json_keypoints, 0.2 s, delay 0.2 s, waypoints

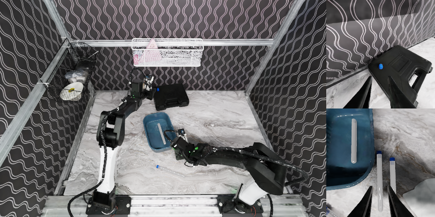R 261 -48 50, 57 12 -81, 20 -98 0, 31. L 638 118 140, 80 -45 -39, -49 -87 1, 34. Camera -120 54 886, 62 0 -78, -1 -100 0
{"right": {"points": [192.9, -62.3, 147.9, 256.2, -23.1, 50.3, 266.5, -73.5, 50.3]}, "left": {"points": [541.7, 172.0, 187.6, 624.5, 93.9, 140.7, 651.1, 141.5, 140.2]}}

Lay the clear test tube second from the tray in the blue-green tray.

{"right": {"points": [195.9, -60.0, 124.6, 258.1, -20.9, 26.3, 268.6, -71.7, 26.4]}, "left": {"points": [542.1, 172.2, 188.7, 624.2, 93.7, 141.0, 651.1, 141.7, 140.3]}}
